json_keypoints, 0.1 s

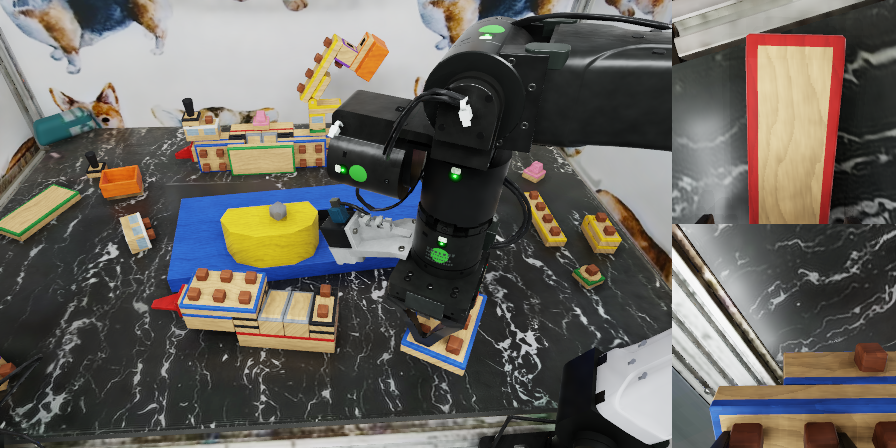R 92 -145 152, -3 0 -100, 86 -51 -2, 45. L 167 451 21, 9 38 -92, 96 -29 -2, 57. Camera -158 -35 505, 74 -4 -67, -6 -100 0
{"right": {"points": [95.8, -144.2, 271.8, 64.2, -128.1, 152.6, 120.3, -161.1, 151.1]}, "left": {"points": [155.6, 405.3, 131.2, 203.6, 440.2, 20.1, 130.0, 462.2, 21.7]}}

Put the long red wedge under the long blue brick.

{"right": {"points": [95.8, -144.2, 271.8, 83.6, -139.5, 152.1, 100.9, -149.7, 151.6]}, "left": {"points": [158.4, 405.4, 128.5, 207.7, 436.2, 16.6, 133.7, 460.5, 17.7]}}
